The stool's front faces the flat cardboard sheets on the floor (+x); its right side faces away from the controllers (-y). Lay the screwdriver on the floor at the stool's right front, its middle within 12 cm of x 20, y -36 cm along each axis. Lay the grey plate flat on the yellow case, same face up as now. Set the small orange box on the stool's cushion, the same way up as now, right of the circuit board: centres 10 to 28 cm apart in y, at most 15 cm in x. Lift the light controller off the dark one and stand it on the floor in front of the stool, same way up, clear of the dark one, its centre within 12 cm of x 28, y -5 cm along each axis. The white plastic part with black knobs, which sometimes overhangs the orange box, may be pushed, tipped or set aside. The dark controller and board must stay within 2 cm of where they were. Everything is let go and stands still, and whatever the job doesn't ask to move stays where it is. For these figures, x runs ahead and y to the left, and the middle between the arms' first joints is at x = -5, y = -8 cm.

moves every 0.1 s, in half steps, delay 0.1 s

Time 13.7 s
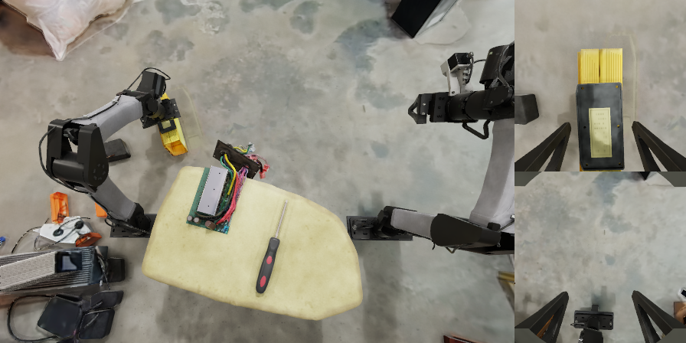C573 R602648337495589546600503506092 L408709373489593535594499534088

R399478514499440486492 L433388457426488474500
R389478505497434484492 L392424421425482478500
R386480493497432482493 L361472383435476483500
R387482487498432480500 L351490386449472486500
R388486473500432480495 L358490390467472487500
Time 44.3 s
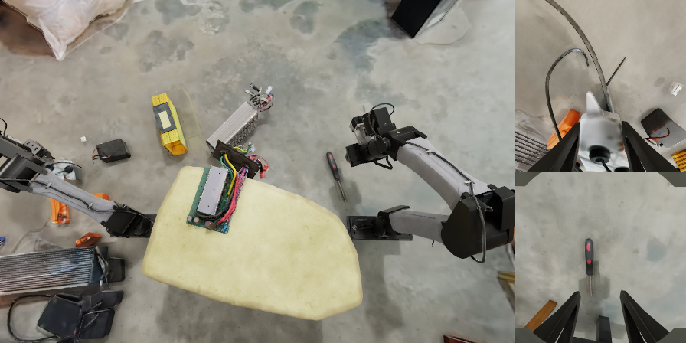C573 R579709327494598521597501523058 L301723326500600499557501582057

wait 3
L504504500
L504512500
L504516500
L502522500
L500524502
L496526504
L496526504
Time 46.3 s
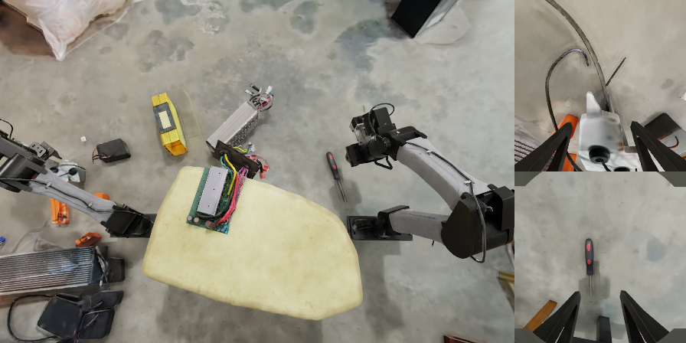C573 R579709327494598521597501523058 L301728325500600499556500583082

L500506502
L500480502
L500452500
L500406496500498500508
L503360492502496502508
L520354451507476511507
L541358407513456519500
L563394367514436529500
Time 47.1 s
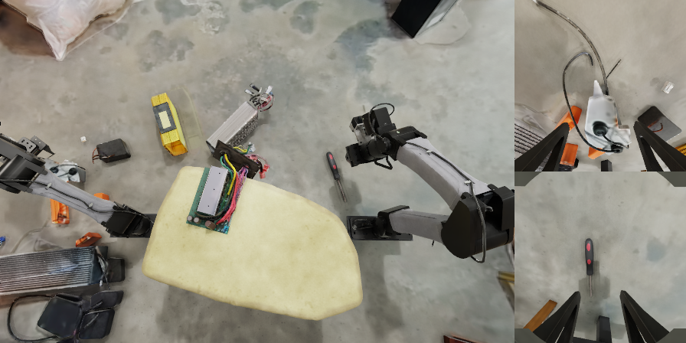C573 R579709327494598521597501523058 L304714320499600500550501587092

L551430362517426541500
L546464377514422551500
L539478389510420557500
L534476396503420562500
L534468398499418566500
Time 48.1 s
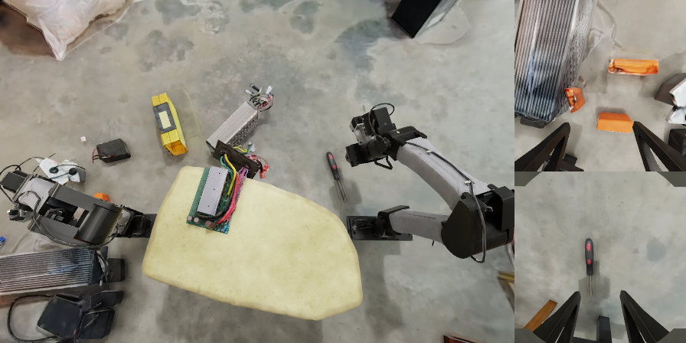C573 R579709327494598521597501523058 L342714274462590478457504590083

L529546414487446535488
L507534434491460531489
L492518451493472532494
L474494472496482530500
L471482484496490526500
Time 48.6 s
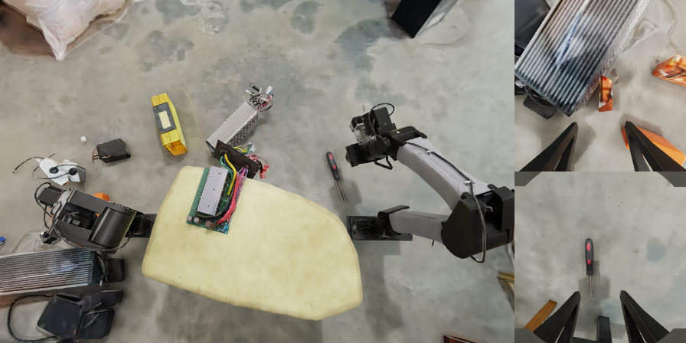C573 R579709327494598521597501523058 L351725263463586464438505578066

L471476488496494522500
L477478488495494518500
L481480488495496516500
L483480489493496515500
L485484489495496514500
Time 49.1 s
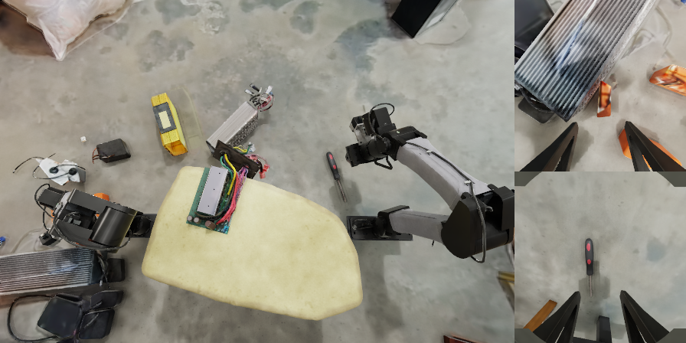C573 R579709327494598521597501523058 L348724262458583464436501577066

L493490491495498508500
L496496496
hold
hold
hold
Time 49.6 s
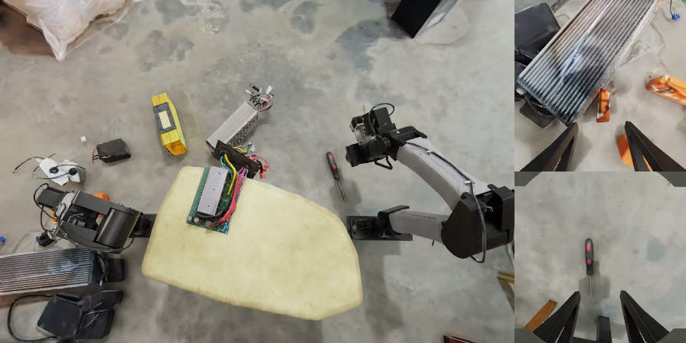C573 R579709327494598521597501523058 L347722261455581461435501576066

hold
L494508504502504502495
L485516507502506504495
L485524507500508504493
L483528509500510502495
L483528509500510502494
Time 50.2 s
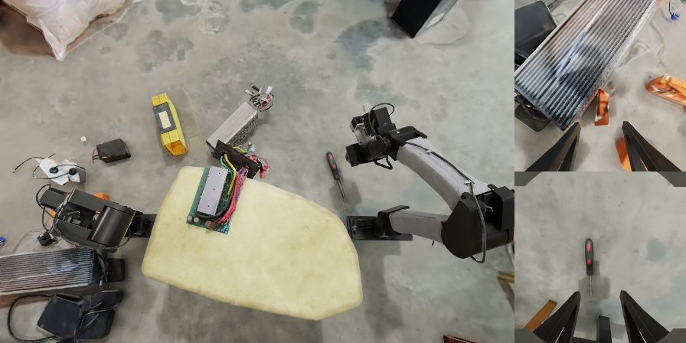C573 R579709327494598521597501523058 L346726261454580462436500577057

L481526509502510504500
L483526507502508504500
L485526507504508504500
L485526507504506502500
L485524507504506502500
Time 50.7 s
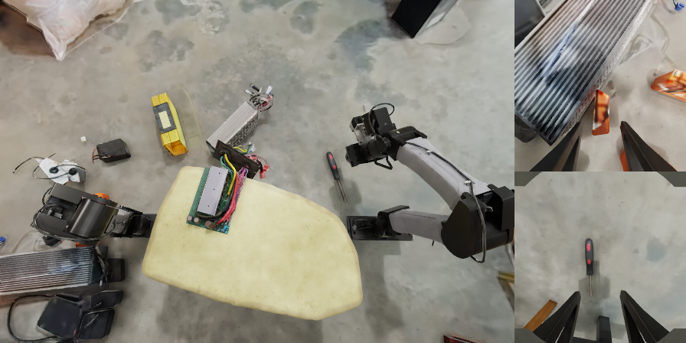C573 R579709327494598521597501523058 L345731261452579462438501579054

L485524509504506502500
L487524509506506502500
L489526509506506502500
L487526507506506502500
L493522509506506498500
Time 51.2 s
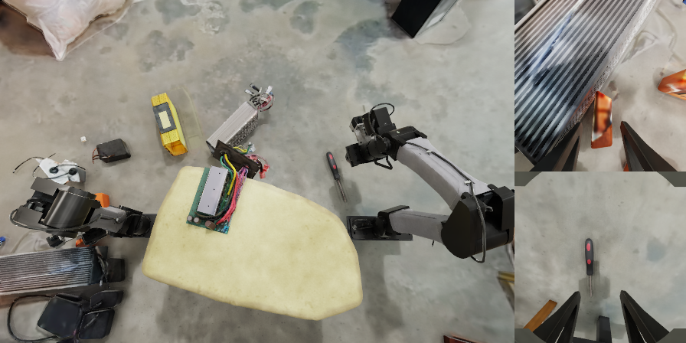C573 R579709327494598521597501523058 L344736260452579461438501579054

L499516510504504496500
L501510510504504496500
L503510510504504494500
L503508508504504496500
L503508510504504496500
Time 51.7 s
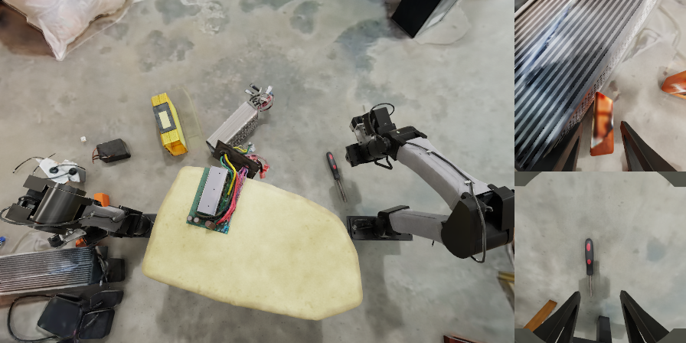C573 R579709327494598521597501523058 L344737260452579461438501579054

L503508510504504494500
L503508510504504494500
L503508508504504496500
L504508506504504496500
L502506506
L500502504
hold
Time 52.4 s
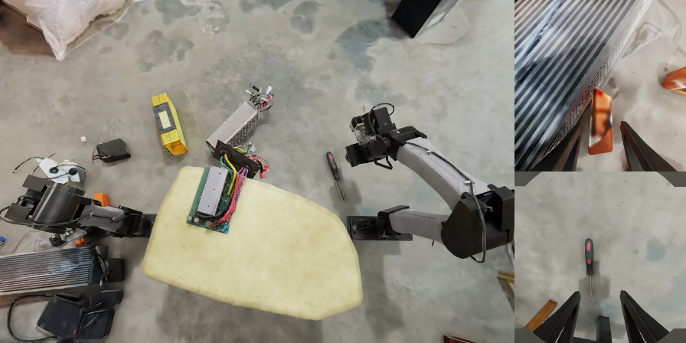C573 R579709327494598521597501523058 L345738261453580464439501580054

hold
hold
hold
L498498500500500500460
L498498500500500500460
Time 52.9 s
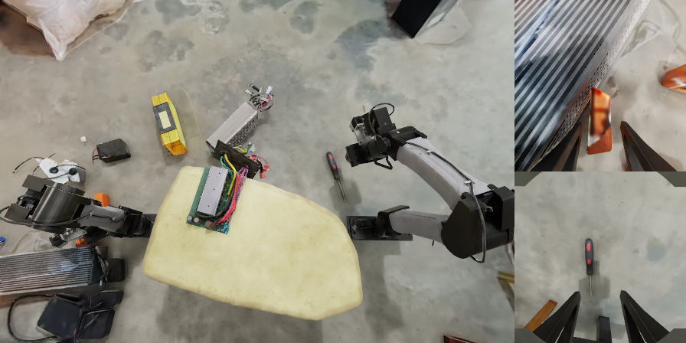C573 R579709327494598521597501523058 L344738261453581464440501580035

L498498500500500500466
L498498500500498500477
L498498500500498502477
L498498500500498502477
L500478504
L500456506
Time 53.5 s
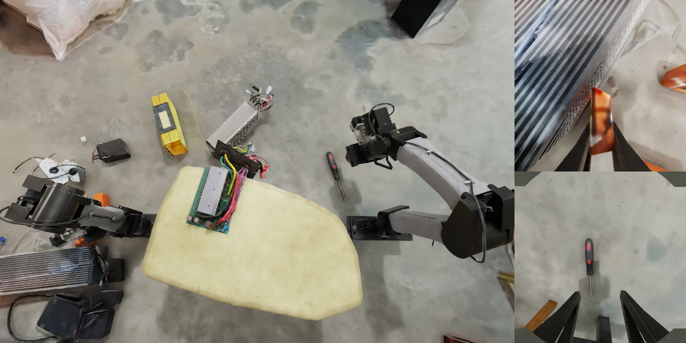C573 R579709327494598521597501523058 L345738261453581464440501580024

L497430510500500498490
L497418514500500494490
L500396520506510476490
L508384527511522461490
L510378555510542455490
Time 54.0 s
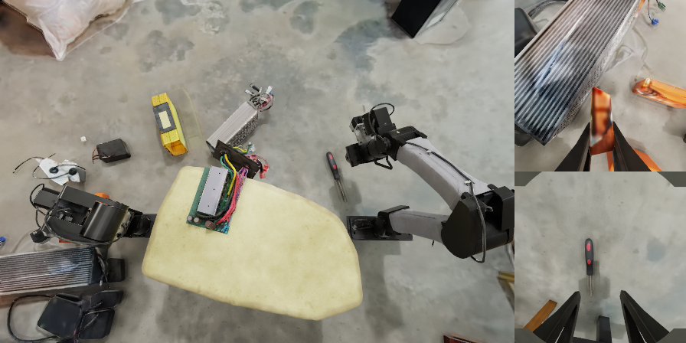C573 R579709327494598521597501523058 L338718266449581471444494582024

L514384579505558456490
L531406611499574464490
L538418631494584473490
L545424638491586481490
L545420636491582489490
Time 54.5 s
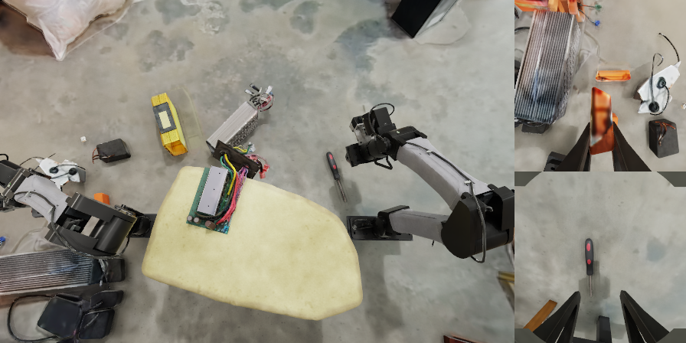C573 R579709327494598521597501523058 L337695289452588495485497599024

L552416632492580495490
L558414629494578498490
L571416622494576500490
L579416619496576500490
L591416612496574502490
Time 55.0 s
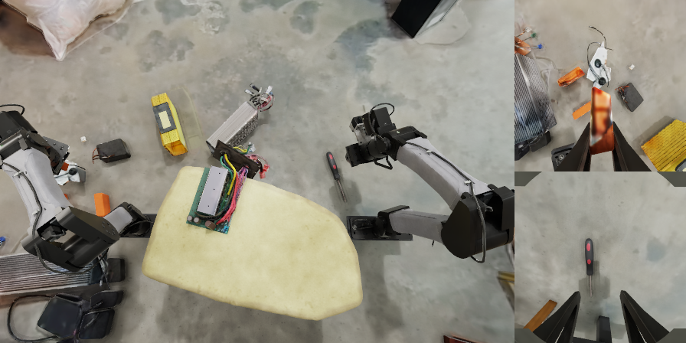C573 R579709327494598521597501523058 L347677317454587520538499592024

L600416606498574502490
L613418597498574502490
L619418590498572502490
L628420576498572502490
L633420569498570502490
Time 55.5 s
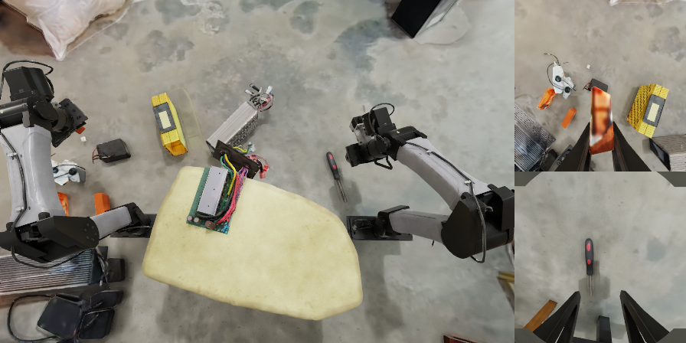C573 R579709327494598521597501523058 L369660340467585542578499562024

L640424553498570500490
L645424546500570500490
L650426530500568500490
L653428520500568500490
L654428506500568500490
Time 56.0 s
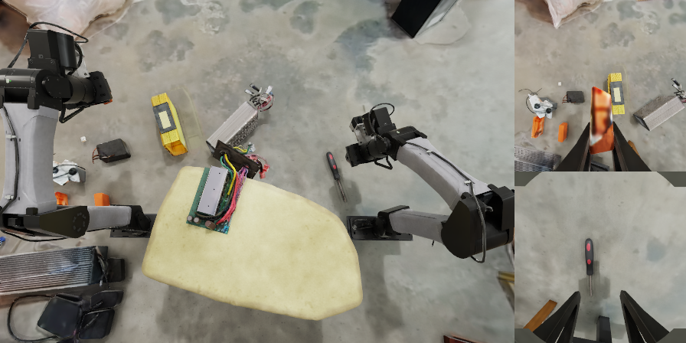C573 R579709327494598521597501523058 L399643351489582556598500520024

L655430496498566502490
L655434474502566500490
L654440456506566498490
L649450438506566496490
L650448436508566495490
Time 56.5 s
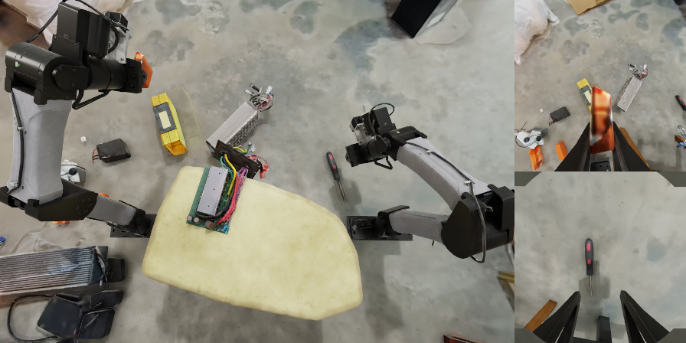C573 R579709327494598521597501523058 L431629347516579559597500475024

L652456436510564495490
L656464432509564493490
L656476424509564493490
L655478422509564491490
L649486412509562489490
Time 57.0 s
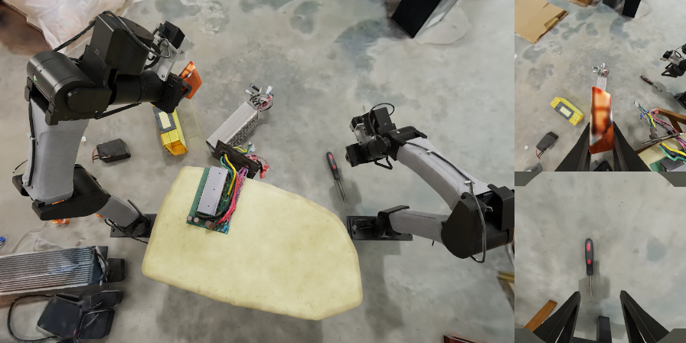C573 R579709327494598521597501523058 L462623332542575550577500436024

L648484405511562485490
L643482391509560483490
L638486382507560485490
L629486372505558482490
L621488365506558480490
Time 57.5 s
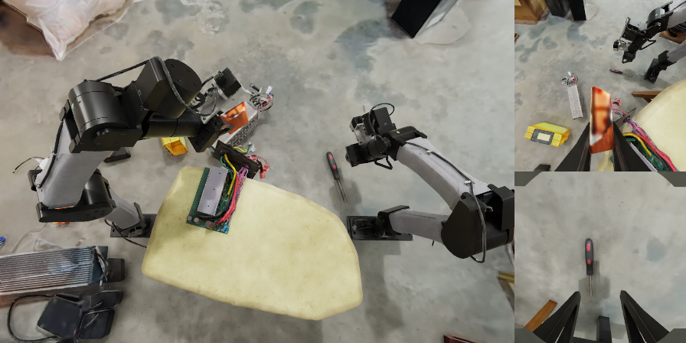C573 R579709327494598521597501523058 L485623308561573531545500411024

L608484354504556480490
L598484347503556482490
L585486344501554484490
L577494344501552486490
L562520380498540494490
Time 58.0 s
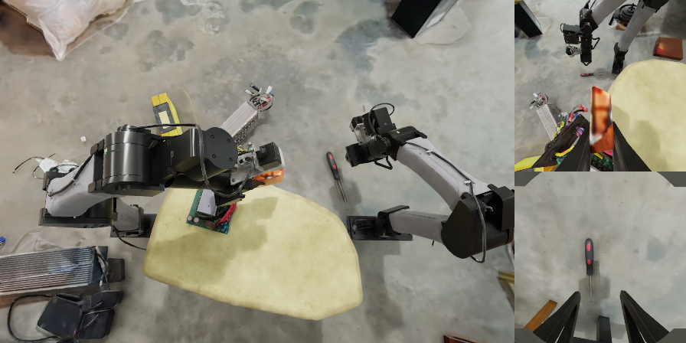C573 R579709327494598521597501523058 L500626277569572507510500401024

L551544414498530500490
L542558457497516512490
L534554479498508520490
L527522486497506510490
L513508489498506506490
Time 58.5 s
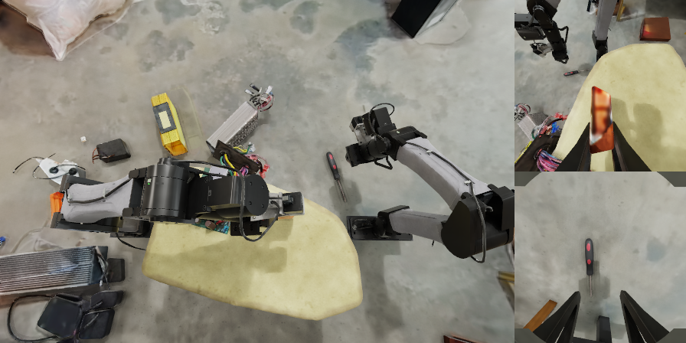C573 R579709327494598521597501523058 L507637267562579500499501400024

L499500492
L499490490
L503488490496504496490
L505488488496504496490
L507492492
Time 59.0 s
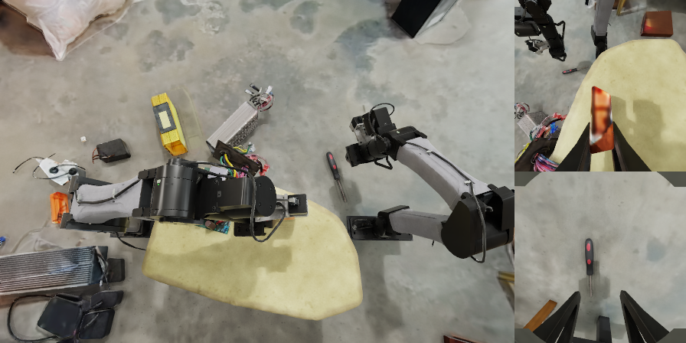C573 R579709327494598521597501523058 L506637267560580499498500400024

L506496494
L504502496
L504508498
L504506498
L502506500
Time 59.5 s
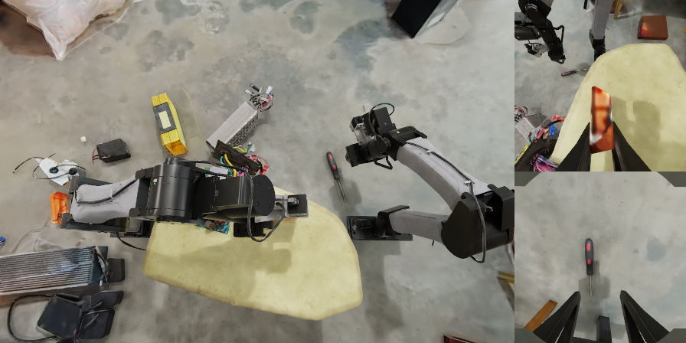C573 R579709327494598521597501523058 L507636266561579498497499400024

hold
hold
hold
L500506500
L500512500
L500516500500500502490
